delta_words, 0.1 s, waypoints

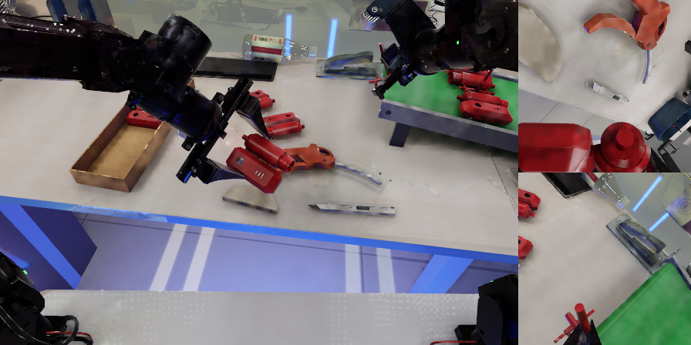R 208 295 527, -24 56 79, 74 -42 52, 4. L -21 365 381, 64 76 11, 57 -56 59, 68. Camera 491, -2 73 69, 100 2 0

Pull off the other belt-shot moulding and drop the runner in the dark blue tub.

R right 95 down 10 near 5 tipnear 10 cw 1 tipright 4 close 4 L left 10 up 8 away 33 tipaway 20 cw 18 close 41
